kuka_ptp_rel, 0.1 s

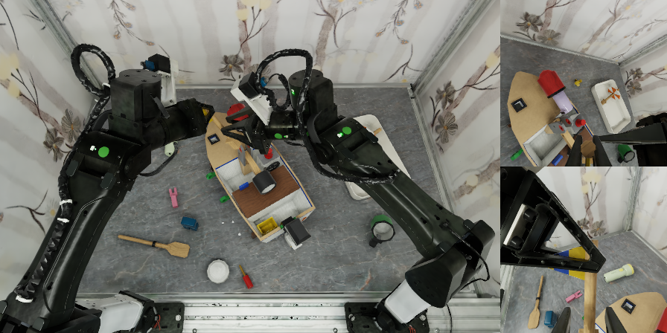R joints 36 101 102 -21 -37 -8, 358 77 337, 23 92 -32, 95 -28 -13, 30. L joints -20 83 95 -43 16 -34, 376 123 362, 68 -53 -51, -20 -80 57, 11. Camera 2 36 858, 45 0 -89, 0 -100 0

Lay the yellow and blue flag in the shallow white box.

R: PTP_REL {A1 0.22, A2 0.52, A3 0.40, A4 0.15, A5 0.22, A6 0.11}
R: GRIP(31.1)
L: GRIP(0.0)
